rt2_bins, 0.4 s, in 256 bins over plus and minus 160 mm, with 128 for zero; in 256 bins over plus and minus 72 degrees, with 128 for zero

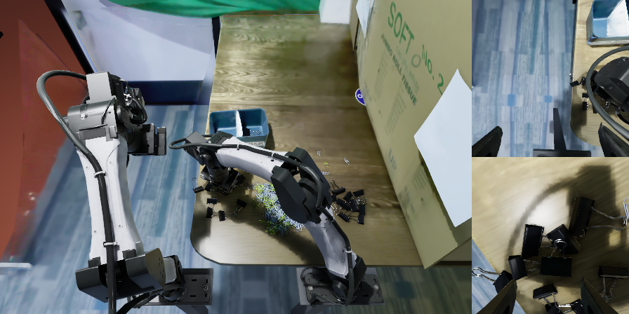R 312 107 56, 18 -2 -98, -48 -87 -7, 61. L 267 280 321, 48 3 -88, 3 -100 -2, 92. Camera -149 42 866, 57 2 -82, 0 -100 -2

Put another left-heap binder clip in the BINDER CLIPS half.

0 122 126 105 123 132 128 85 128 128 128 128 128 128 0
